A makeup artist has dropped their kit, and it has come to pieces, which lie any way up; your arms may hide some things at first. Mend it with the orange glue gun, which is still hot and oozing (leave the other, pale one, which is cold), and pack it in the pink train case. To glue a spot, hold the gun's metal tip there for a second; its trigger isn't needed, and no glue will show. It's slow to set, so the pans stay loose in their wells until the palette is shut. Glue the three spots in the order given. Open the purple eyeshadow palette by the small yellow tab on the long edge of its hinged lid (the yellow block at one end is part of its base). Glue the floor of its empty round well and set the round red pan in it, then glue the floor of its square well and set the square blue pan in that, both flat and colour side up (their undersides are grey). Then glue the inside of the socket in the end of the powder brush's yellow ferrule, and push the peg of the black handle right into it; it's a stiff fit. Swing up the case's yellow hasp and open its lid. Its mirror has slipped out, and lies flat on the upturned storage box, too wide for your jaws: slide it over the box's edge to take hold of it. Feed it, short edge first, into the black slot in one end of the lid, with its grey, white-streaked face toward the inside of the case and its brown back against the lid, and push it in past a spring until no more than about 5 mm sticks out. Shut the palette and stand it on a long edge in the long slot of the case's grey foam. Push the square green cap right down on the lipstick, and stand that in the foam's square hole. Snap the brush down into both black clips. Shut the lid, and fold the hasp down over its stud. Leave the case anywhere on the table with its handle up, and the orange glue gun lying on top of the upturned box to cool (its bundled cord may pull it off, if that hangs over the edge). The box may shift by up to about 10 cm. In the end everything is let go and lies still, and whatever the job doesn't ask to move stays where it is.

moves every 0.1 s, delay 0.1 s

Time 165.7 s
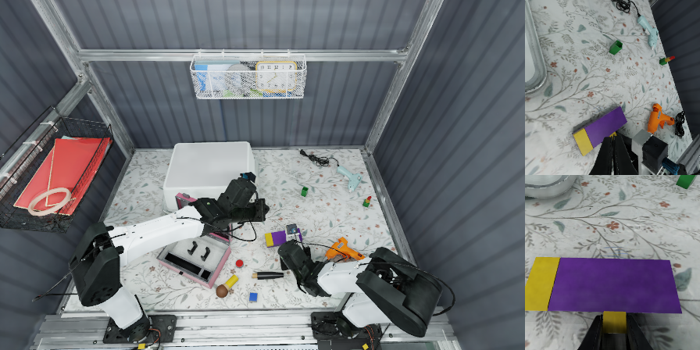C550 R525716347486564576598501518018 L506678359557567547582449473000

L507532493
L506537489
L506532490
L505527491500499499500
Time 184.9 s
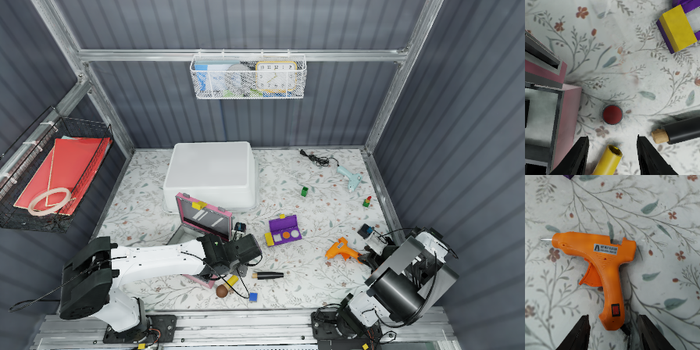C550 R586706334457582539567500574042 L480702327509593537597501475043

R499501498
hold
hold
hold
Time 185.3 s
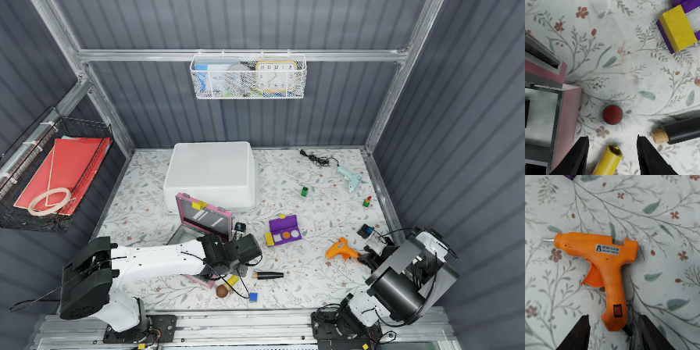C550 R585706334456581538567501574042 L480702327509593537597501475043

R498509502498499499500
R497515503497498499500
R497519505496497498500
R500518507496497496500
R503515507497498495500
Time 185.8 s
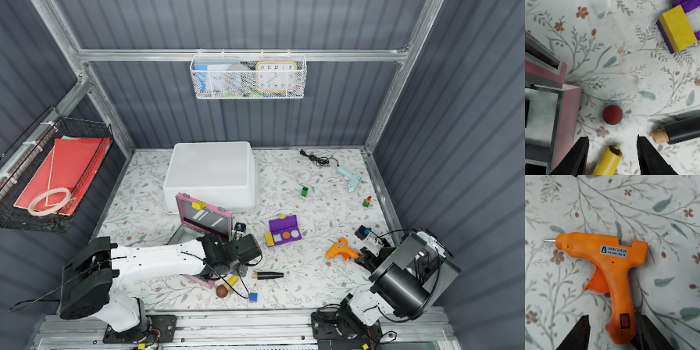C550 R583710334453581534565505576042 L480702327509593537597501475043

R505510505498499495500
R504510504498500495500
R503510503499500496500
R502511503499500496500
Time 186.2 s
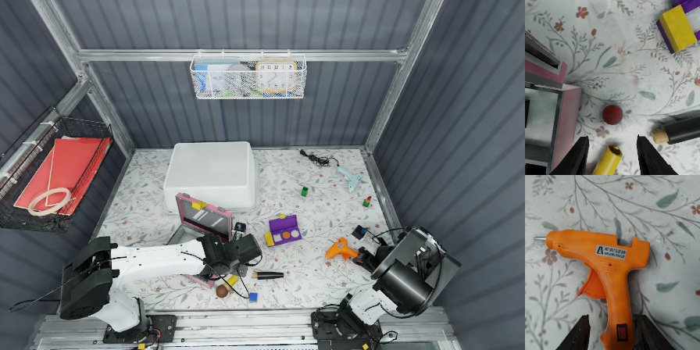C550 R583713335454582533565505576042 L480702327509593537597501475043

R503510503499500496500
R503509504499500496500
R504508504499500496500
R503507503499500497500
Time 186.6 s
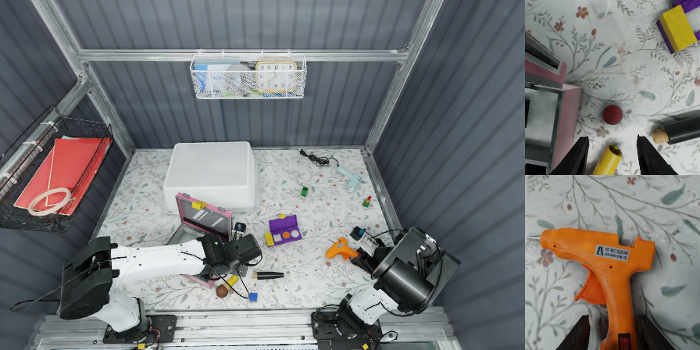C550 R582715336454583533565505576042 L480702327509593537597501475043

R504505502499500497500
R503504502499500497500
R503503502499500497500
R503503502499500497500
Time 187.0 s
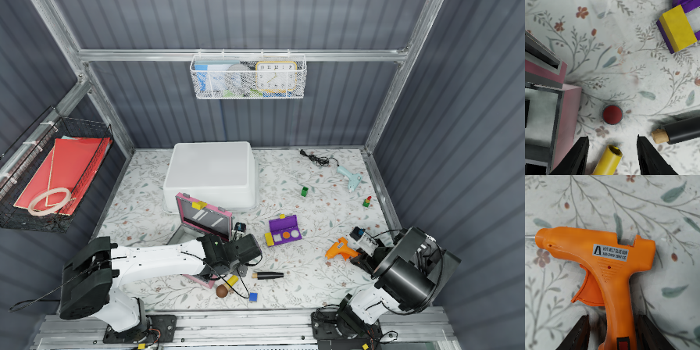C550 R582715336455583533565505576042 L480702327509593537597501475043

R503503501499500497500
R502502501
hold
hold
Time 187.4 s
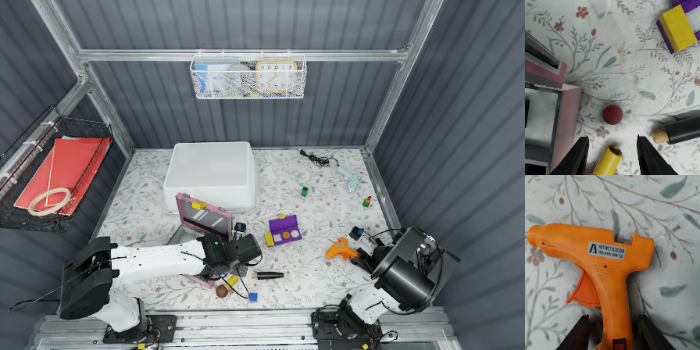C550 R583716336457584532565504576042 L480702327509593537597501475043

hold
hold
R500500500501499500460
R500500500501499500460
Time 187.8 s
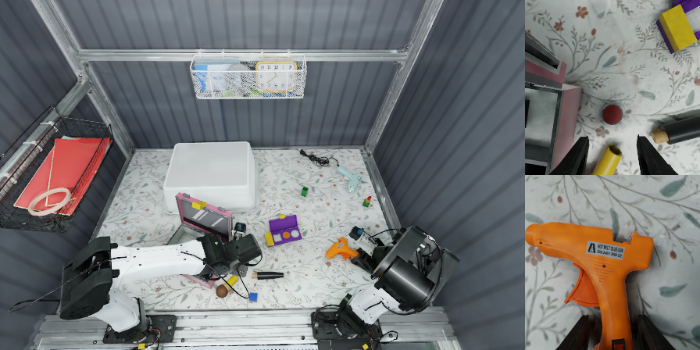C550 R583716336457584532565504576030 L480702327509593537597501475043

R500499500501500500472
R500500500501500500472
R500500500500500500472
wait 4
L501510501
L501518502500498500500
L500520502
L498524502
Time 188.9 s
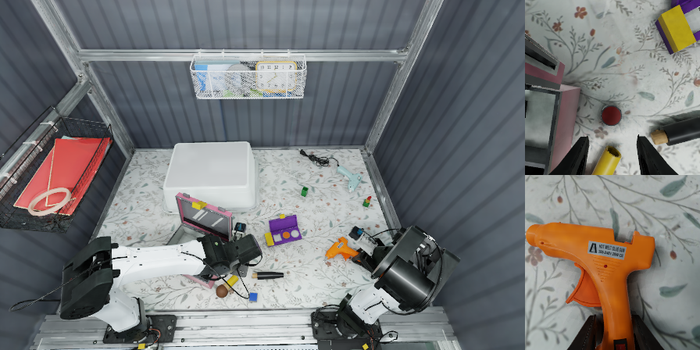C550 R583716336457584532565504576030 L481703327509592537597500475043

L498524502
L499523503
L499520504
L498518504
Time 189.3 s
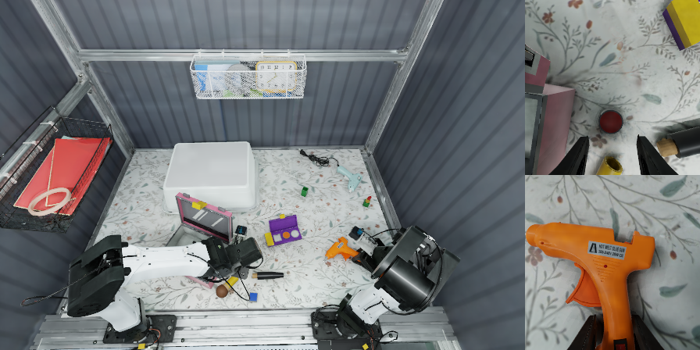C550 R583716336457584532565504576030 L481708328509593537597500475043

L498517504
L497517503
L496517503
L495516503
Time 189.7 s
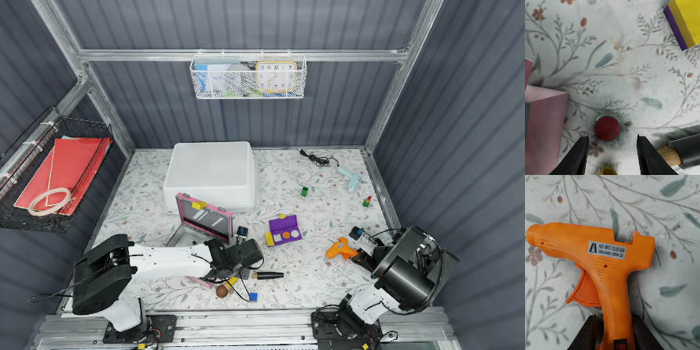C550 R583716336457584532565504576030 L482710328510592537597500475043

L495515503
L495514503
L494512503
L493511502
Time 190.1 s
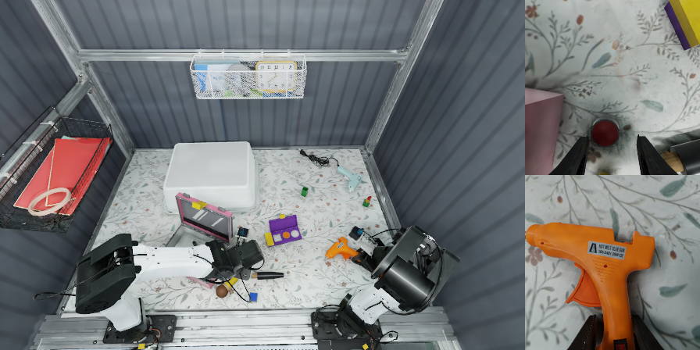C550 R583716336457584532565504576030 L483712328510592537597499475043

L493511502
L493511502
L493510502
L493509502
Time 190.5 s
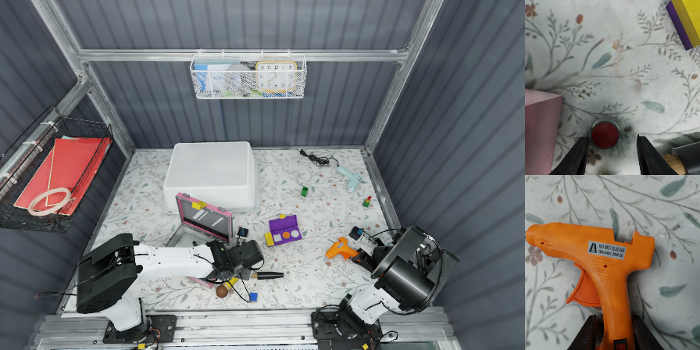C550 R583716336457584532565504576030 L482713328509592537597500476043

L496505501
L499502501
hold
hold
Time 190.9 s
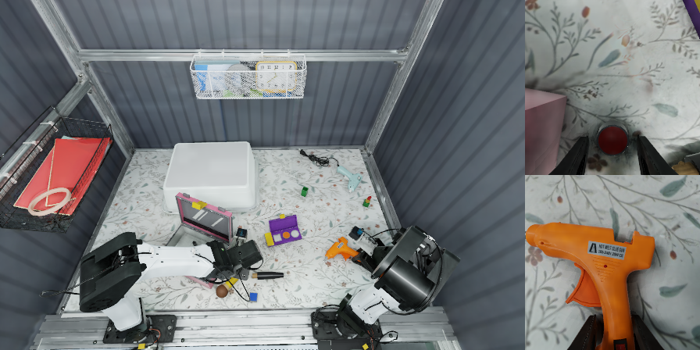C550 R583716336457584532565504576030 L481714329508593537597501476043

hold
L500500500500500500495
L499500500500500500495
L499500500500500500490
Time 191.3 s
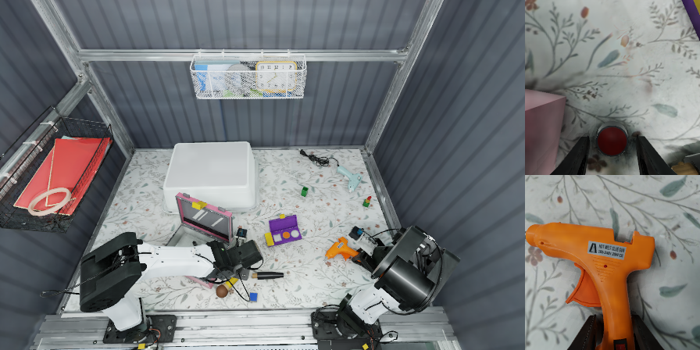C550 R583716336457584532565504576030 L481714329508593537597501476039

L500500500500500500490
L500499499500500500490
L500499499500500500490
L500499500500500500490
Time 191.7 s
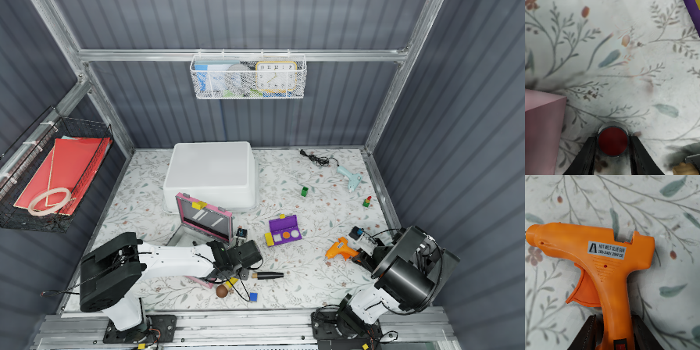C550 R583716336457584532565504576030 L481714329508593537597501476028

L501499500500500500490
L501499500500500499495
L501499500500500499495
L501499500500500499495
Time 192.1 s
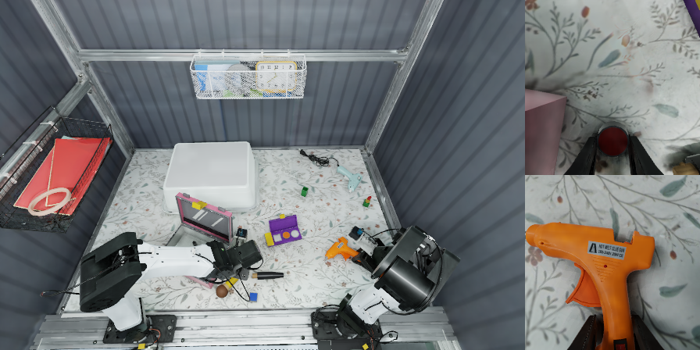C550 R583716336457584532565504576030 L481714329508593537597501476027

L500499500500500500505
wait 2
R498491494 L501490500
R495482488 L501480500
R493469484 L508469501501505499500
R491460481 L515458504501511498500
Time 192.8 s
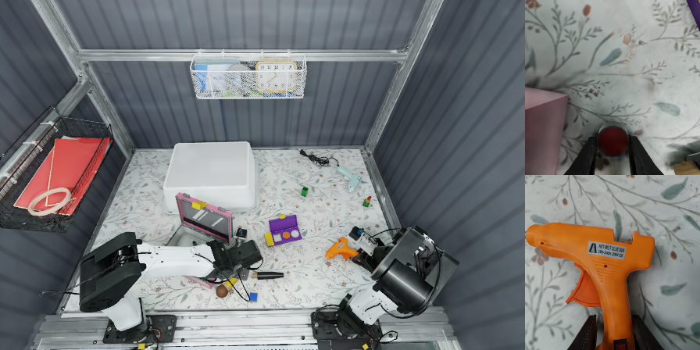C550 R583713335458585533565503576030 L480713328507593536597502476027

R492455484502498501490 L524462506503518498500
R494451490504497500490 L526472506503524499500
R497456508510495497490 L525483505504526501500
R499462523515493495490 L525487504504527501500
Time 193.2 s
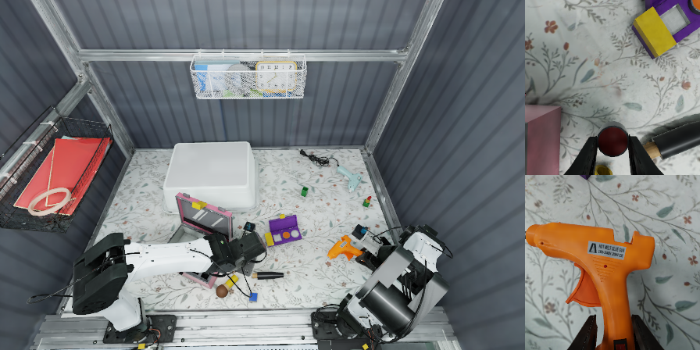C550 R582699332461585536564496577030 L488704330517592535589501455027

R499473525514494497490 L522489505504521500500
R499477534518492496490 L526489507505522499500
R502477542523491494490 L530489508506524498500
R503481551528489492490 L534487509507526497500
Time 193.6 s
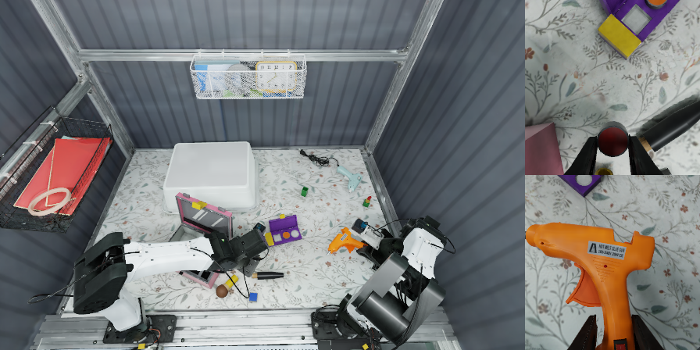C550 R581695338461583541558487580030 L492703330522592534579504439027

R504485556531489491490 L537485510508528496500
R501490557533488492490 L537483510509528496500
R497497554532487493490 L537482510510529496500
R492498550532486493490 L537482510511529496500
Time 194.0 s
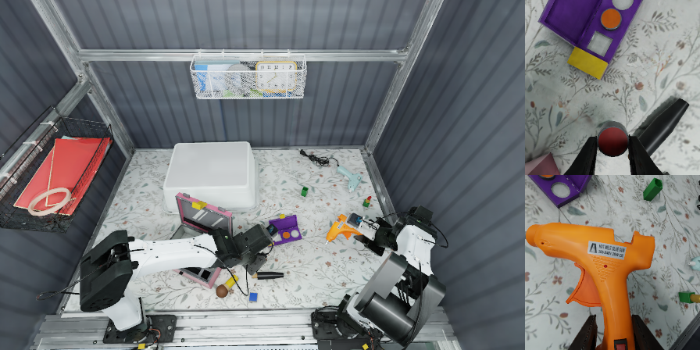C550 R581695351462574555547464580030 L500700332532589532560507421027

R490493549533486493490 L537481510512529496500
R487488546534485493490 L537481510513528496500
R485484544534485493490 L537480509514528495500
R481482539535484493490 L530483507511520495500
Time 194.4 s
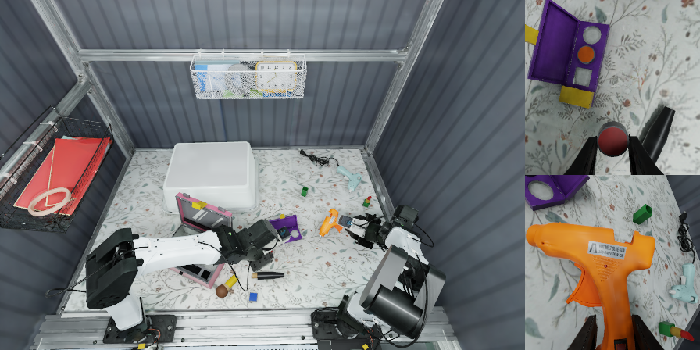C550 R576698362458562566535444576030 L507698333540586531537515408027

R478480535535484493490 L522486506507513495500
R476477530535483494490 L516488506504507496500
R474474526534482494490 L514490505503504496500
R472471521535482494490 L513490505502502496500
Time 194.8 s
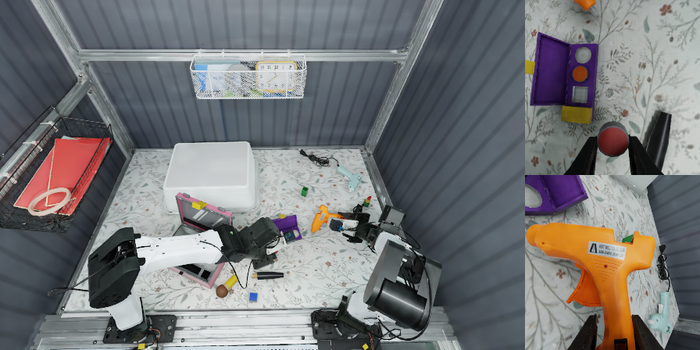C550 R568697368450548572522426564030 L509696334544585530528519406027

R469470516535481494490 L512491505502501496500
R468471509533482494490 L511492504502501496500
R471471506531483495490 L507494503501500497500
R476471504528485495490 L504497501
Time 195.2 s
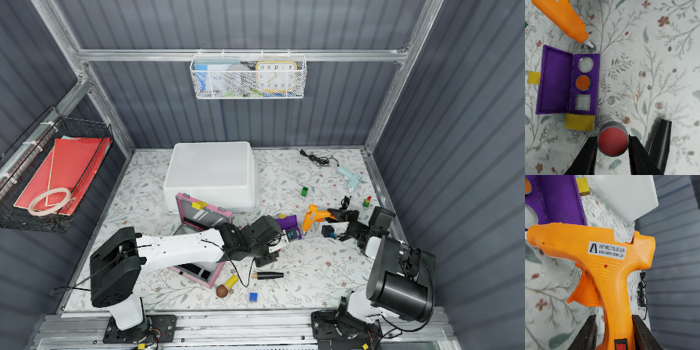C550 R558694370440533573510413548030 L512694335547583531527520406027

R481473503525488496490
R484475502522490496490
R486478500519491497490
R488480501516492497490
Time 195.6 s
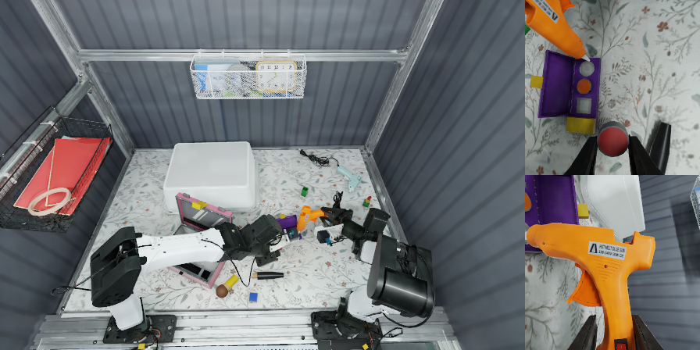C550 R553691369434524571504406535030 L513694335547582531527520406027

R489482500514492498490
R489484499513493498490
R489486498513493498490
R490487499512494498490
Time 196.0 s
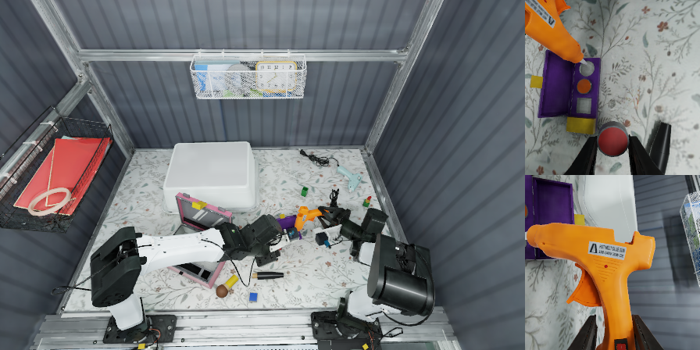C550 R550689368431520570502404529030 L513694335547582531527520406027

R494487501511495498490
R496487502509496498490
R497488502508497499490
R497488502507497499490
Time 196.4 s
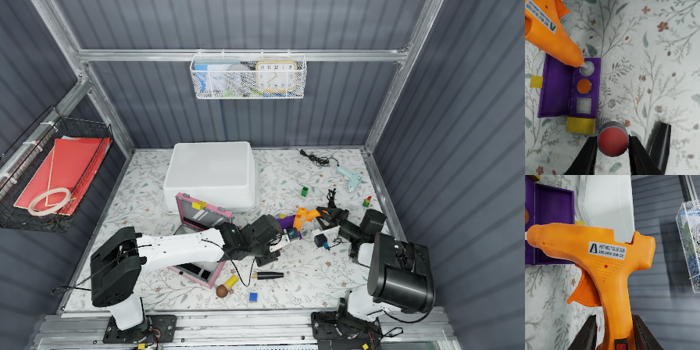C550 R549689368430518569501404526030 L513694335547582531528520406027

R498489502507497499490
R498490502506498499490
R499492502505499499490
R500495502503499499490
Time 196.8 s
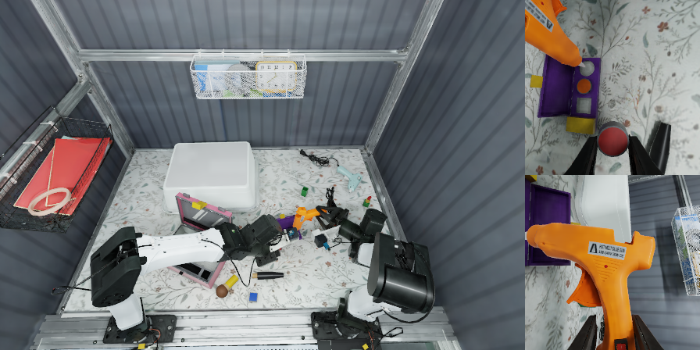C550 R548686368429515568499402521030 L513694335547582531528520406027

R500497501
hold
R501499502
R501499502
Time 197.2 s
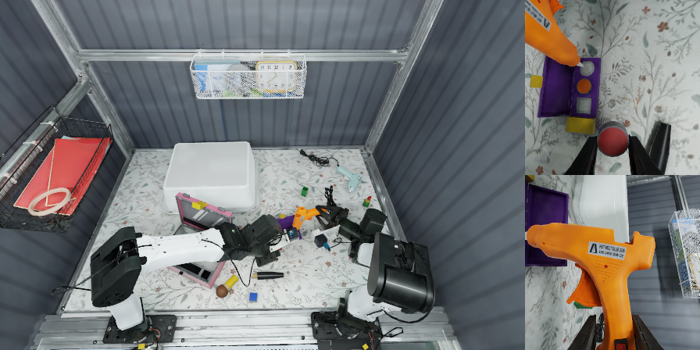C550 R548686368428515568499402520030 L513694335547582531528520406027

R501499502
hold
hold
hold
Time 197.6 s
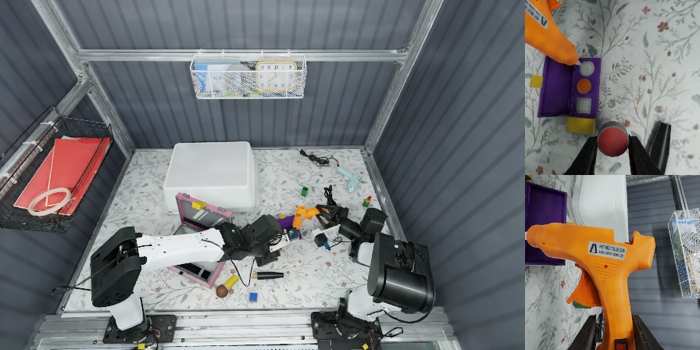C550 R548686369428515568499402520030 L513694335547582531528520406027

hold
hold
hold
hold
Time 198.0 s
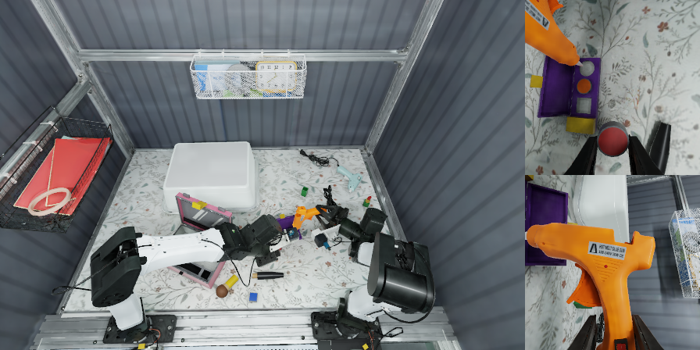C550 R548686369428515568499402520030 L513694335547582531528520406027

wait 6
R502506503
R502510505
R503513506
R502512504
R502509503
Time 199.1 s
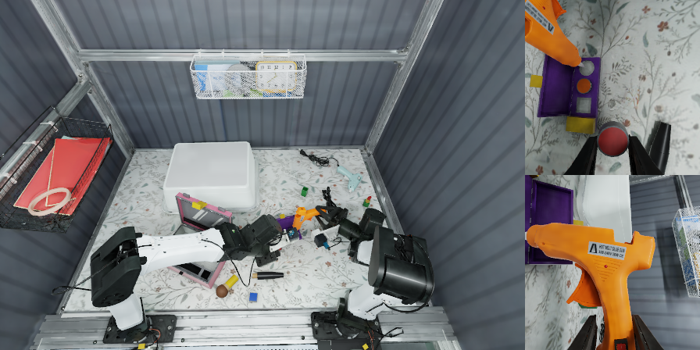C550 R548689370428516567499403522030 L513694335547583531528520406027

R501506502
R501507501
R501507500
R500508499
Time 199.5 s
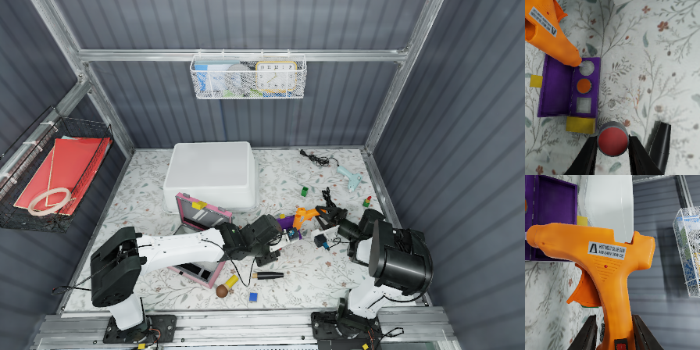C550 R549691370428515568499402520030 L513694335547583531528520406027

R500509498
R500508497
R500508497
R500507496
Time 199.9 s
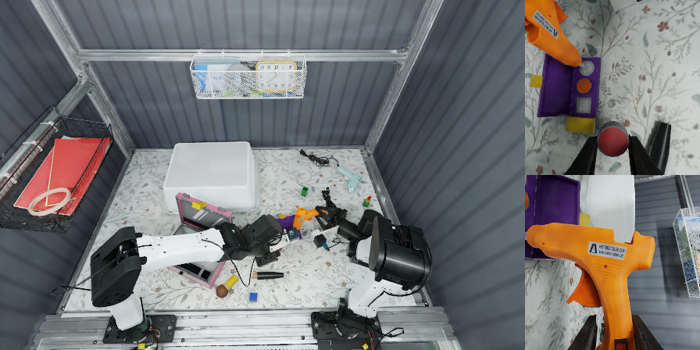C550 R549691371428515568498402519030 L513694335547583531528520406027

R500507496
R499506496
R499507496
R499506496
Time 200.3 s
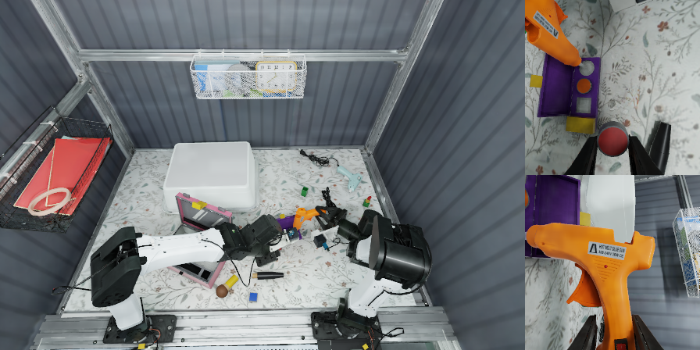C550 R549692371428514568498402519030 L513694335547583531528520406027

R500505497
R500502498
hold
hold
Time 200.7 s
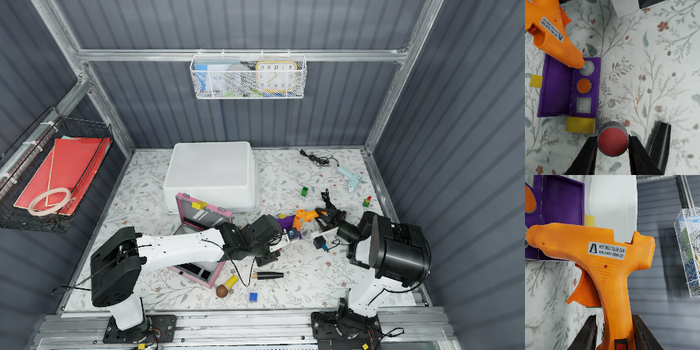C550 R549693370428515568498402519030 L513694335547583531528520406027

hold
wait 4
R500503500
R500504500
R500504500
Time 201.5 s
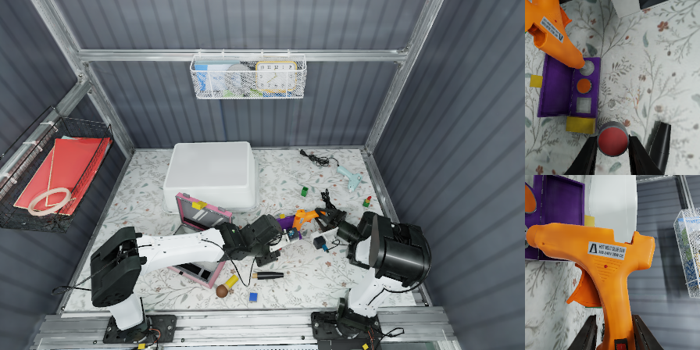C550 R548693370428514568498402519030 L513694335547583531528520406027

R500504500
R501504500
R501504500
R501504500
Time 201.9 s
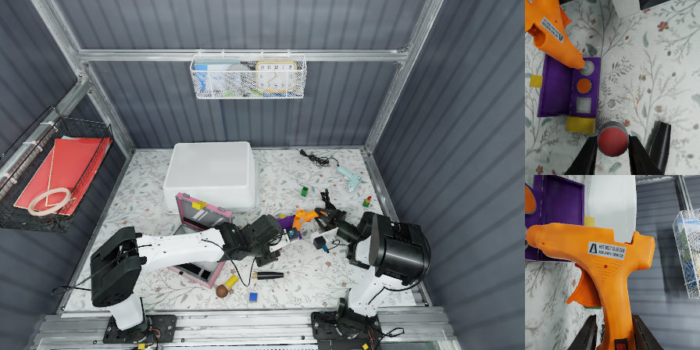C550 R548693370428514568498402518030 L513694335547583531528520406027

R500504499
R500504499
R500504499
R500504499
R501503500
R501503500
R500503500
R500503500
R500503499
R500502499
R500502499
R500502499
R500502499
R499502499
R500502499
R500502499
R500502499
R499502499
R499502499
R500502499
R500500499
R500497499
R500493499
R500488499
R500482500
R499475501503499500490
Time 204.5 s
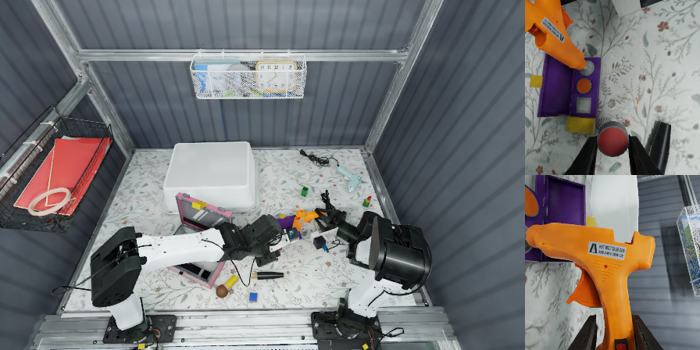C550 R548694369428518568500403525030 L513694335547583531528520406027

R500475503506499499490
R500474505509499499490
R501474507510499499490
R501473508511498499490
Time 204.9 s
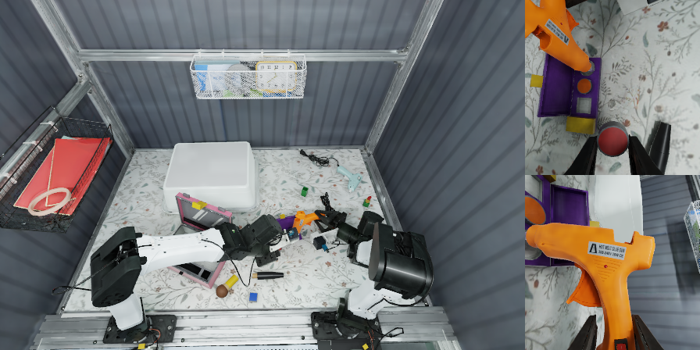C550 R548695368429521567501405530030 L513694335547583531528520406027

R501472508512498499490
R501472508512498498490
R500473508512498499490
R500477506510498499490
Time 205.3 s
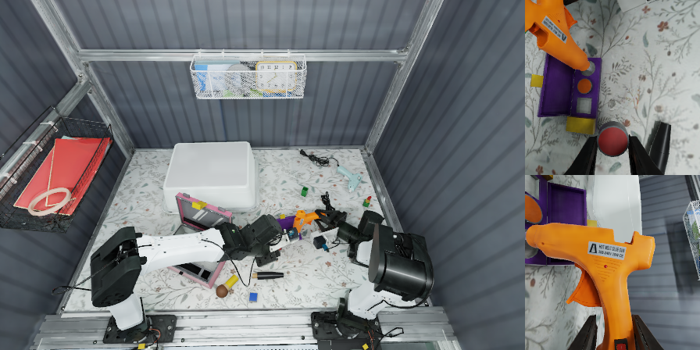C550 R549691369429519568499403526030 L513694335547583531528520406027

R500485504507498500490
R499491501504499500490
R499495501
hold
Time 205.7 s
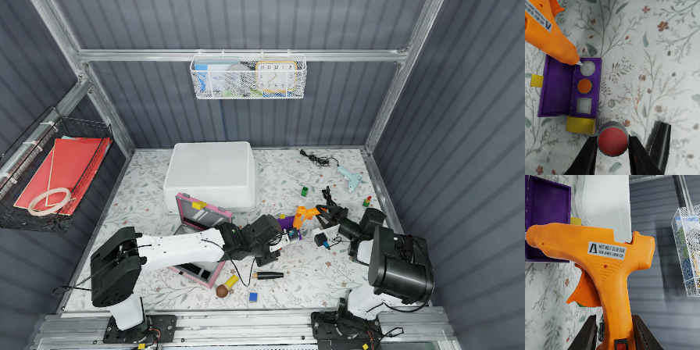C550 R549688370428515568499402520030 L513694335547583531528520406027

hold
hold
hold
hold
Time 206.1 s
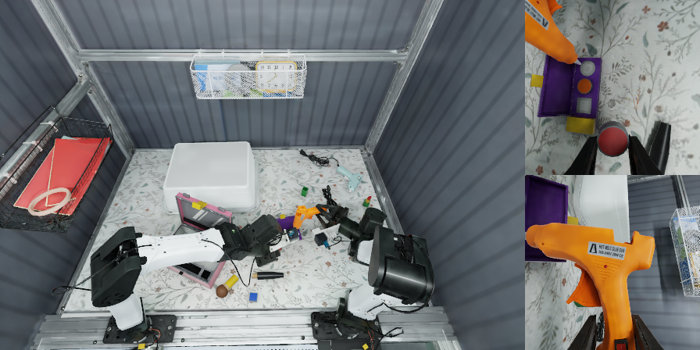C550 R549687370428515568499402520030 L513694335547583531528520406027

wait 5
R500494500
R500486500
R501475500
R501468501
R509471502497505500490
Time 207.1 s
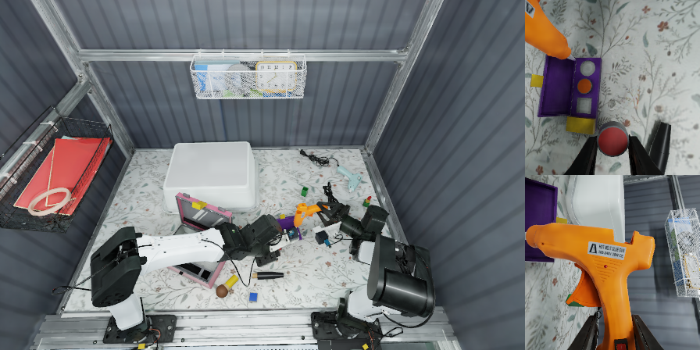C550 R549679370429513569498401516030 L513694335547583531528520406027

R518477502495509501490
R528493503493515502490 L511502510498501498500
R536504504493519502490 L521504520495502495500
R534509505494518502490 L525505524494503494500
